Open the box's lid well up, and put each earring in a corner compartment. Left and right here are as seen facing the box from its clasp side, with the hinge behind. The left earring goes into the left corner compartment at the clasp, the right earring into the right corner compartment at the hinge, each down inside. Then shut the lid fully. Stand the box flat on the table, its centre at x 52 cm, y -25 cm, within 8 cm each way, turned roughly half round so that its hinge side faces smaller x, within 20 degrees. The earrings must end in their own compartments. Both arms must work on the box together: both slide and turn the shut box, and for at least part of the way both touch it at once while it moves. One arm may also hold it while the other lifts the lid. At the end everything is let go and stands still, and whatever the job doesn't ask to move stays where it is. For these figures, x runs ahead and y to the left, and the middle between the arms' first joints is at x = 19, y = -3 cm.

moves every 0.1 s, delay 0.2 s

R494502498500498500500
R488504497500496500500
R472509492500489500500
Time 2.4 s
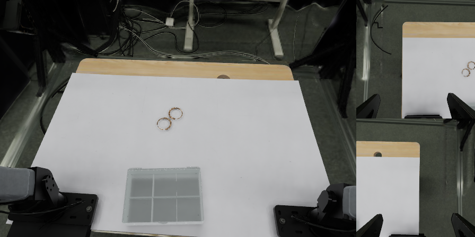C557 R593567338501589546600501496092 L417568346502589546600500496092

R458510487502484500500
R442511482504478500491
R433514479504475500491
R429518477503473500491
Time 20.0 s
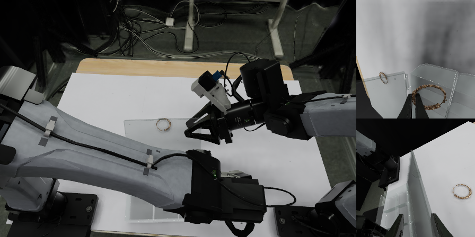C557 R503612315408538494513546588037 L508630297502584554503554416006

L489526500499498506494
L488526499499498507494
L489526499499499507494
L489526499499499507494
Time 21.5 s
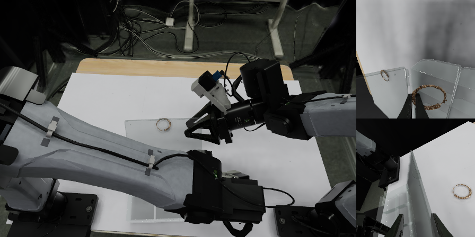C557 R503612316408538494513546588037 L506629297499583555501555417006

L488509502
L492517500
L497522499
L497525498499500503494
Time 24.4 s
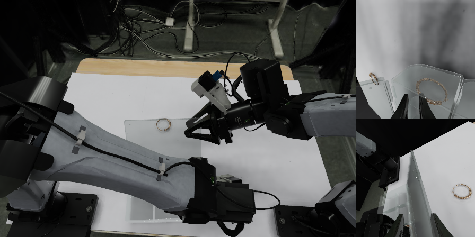C557 R503612316408538494513546588037 L504638297497584554500554416016

L504497500
L504497501
L503497501
L504497500
L503491500
L503485499
L503471496
L503459494
L499449492500499495500
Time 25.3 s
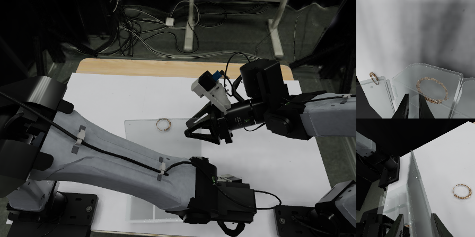C557 R503612316408538494513546588037 L503637297495584554499554416015

L495444489500499492500
L476445485500499492500
L459448483499498492500
L449453494495489490500
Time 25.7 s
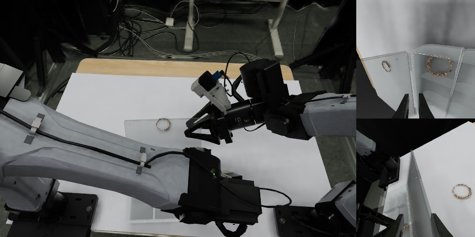C557 R503612316408538494513546588037 L500624296493584554498554416015

L444460506491480490500
L453470520487472489500
L460477529485468489500
L467482531483467489500
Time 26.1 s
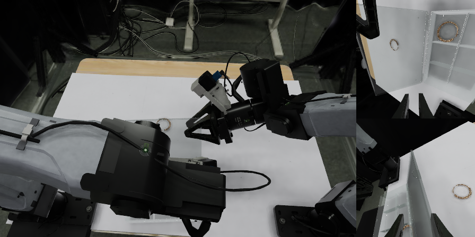C557 R503612316408538494513546588037 L485608295495587549511550414015

L472481530482468488500
L477479529482469486500
L479478529482470486500
L485486533482471486500
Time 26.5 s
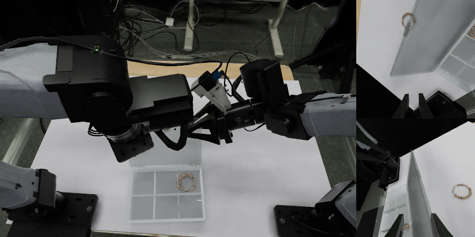C557 R503612316408538494513546588037 L472602308487594532550534420015

L491493537482472486500
L506515539484478489500
L519531540486483490500
L532543538490490492500
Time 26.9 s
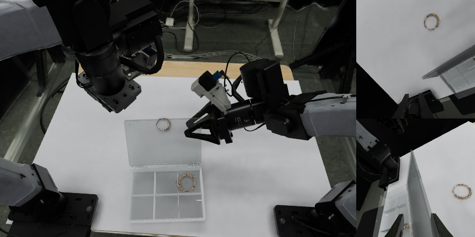C557 R503612316408538494513546588037 L465599323492599512580514441015

L536548536492493493500
L536552528495496495512
L534555523497496496512
L523553511498497498508
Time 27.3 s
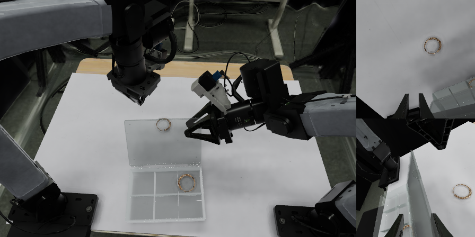C557 R503612316408538494513546588037 L474615337496600502587504450018

L513551499497498499500
L503540489496499501500
L501530486496499501500
L501516489497499500500
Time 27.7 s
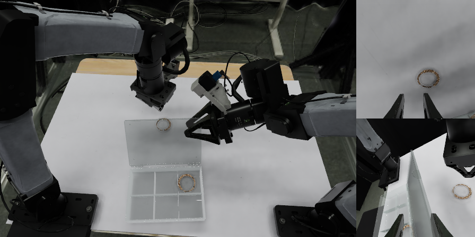C557 R503612316408538494513546588037 L482633344500600502588501453028

L501509491
L501505492
L501505492
L500505492
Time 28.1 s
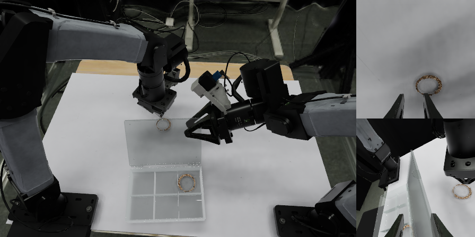C557 R503612316408538494513546588037 L482637343500600502588501453028

L500505492
L501504493
L501502496
L501501498
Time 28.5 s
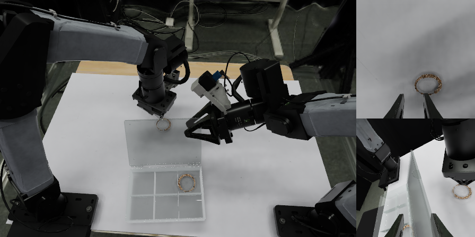C557 R503612316408538494513546588037 L482638341499600500588501453028

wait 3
L500502500500503501500
L500505500500506501500
L500509501500512501500
L499511502500518500500
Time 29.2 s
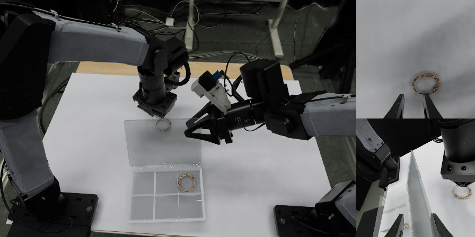C557 R503612316408538494513546588037 L482639340500600499588500453028

L499512501500516501500
L498512500500512501500
L498510500500507501500
L498509500500505501500
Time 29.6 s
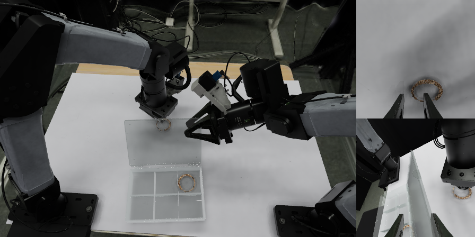C557 R503612316408538494513546588037 L483642341500600499582500443028

L499505501500503500500
L499502501
L498502501
L499502500
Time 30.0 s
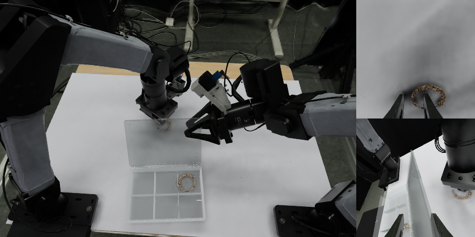C557 R503612316408538494513546588037 L483644341500600499580500441028

L498502500
L498502500
L498502500
L499502500
L498502500500503501472
L498502500500503501472
L498502500500502501492
L498502500
L498502500
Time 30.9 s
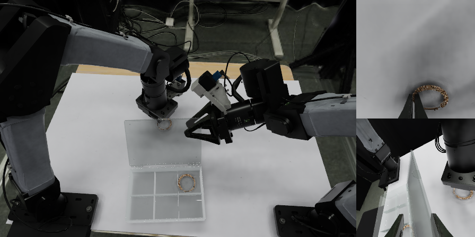C557 R503612316408538494513546588037 L483644341500600500580500440005

L498502500
L497495501
L497489501
L486475503
L477461507
L463445512504503497496
